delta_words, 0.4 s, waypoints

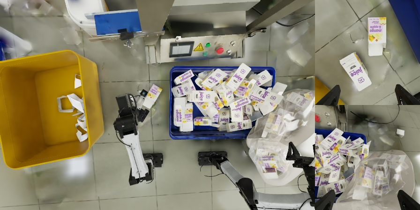R 681 648 -255, 17 64 75, 98 -20 -6, 95. L -51 848 -97, 17 97 17, 84 -5 -53, 84. Camera 1063, 6 99 -11, 100 -6 0

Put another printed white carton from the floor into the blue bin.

R right 0 tipaway 0 L left 56 down 29 near 9 tipnear 4 ccw 14 tipleft 4 open 1
